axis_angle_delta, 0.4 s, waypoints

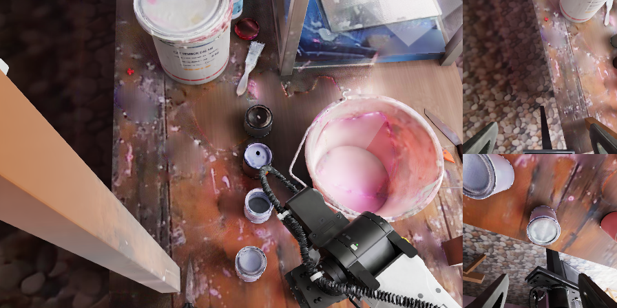R 168 -130 153, -7 -4 -100, 57 -82 -1, 71. L 278 349 316, 45 -3 -89, -1 -100 2, 94. Camera 89 6 863, 36 6 -93, 16 -99 0

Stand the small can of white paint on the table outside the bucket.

done
